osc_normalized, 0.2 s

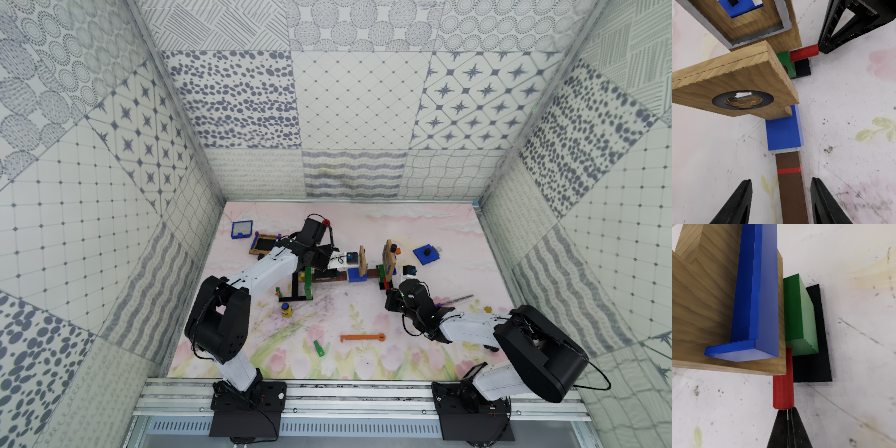R 298 -113 42, 68 33 -66, 6 -91 -40, 0. L 343 55 130, 21 -60 -77, -96 4 -28, 42. Camera -95 65 906, 62 1 -78, 1 -100 0

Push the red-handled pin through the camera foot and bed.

[-0.002, 0.000, -0.003, 0.000, 0.000, 0.000, 1.00, 0.000, 0.000, 0.000, 0.000, 0.000, 0.000, 0.04]
